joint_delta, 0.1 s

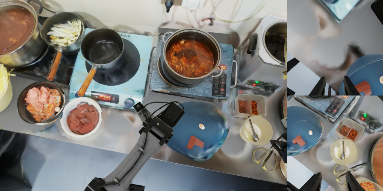R joints -31 76 81 -79 -30 -60, 267 -286 254, 47 31 -83, 55 -83 0, 44. L joints -29 82 65 -65 -11 -74, 254 132 133, 21 11 -97, 71 -70 8, 32. Camera 89 139 1018, 32 5 -95, 17 -99 0

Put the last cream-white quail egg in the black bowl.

L452533545481469442505
